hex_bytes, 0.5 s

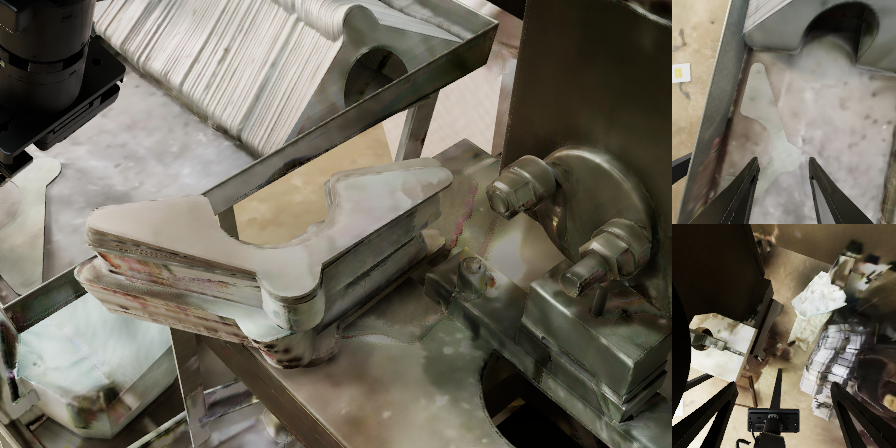R 415 158 118, 22 88 42, 88 1 -48, 93. L -213 438 515, -32 91 28, 59 -4 81, 51. Camera 460, 0 70 71, 100 0 0

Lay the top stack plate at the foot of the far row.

8008008008008008000007947FA4E361A7FFBCD64B
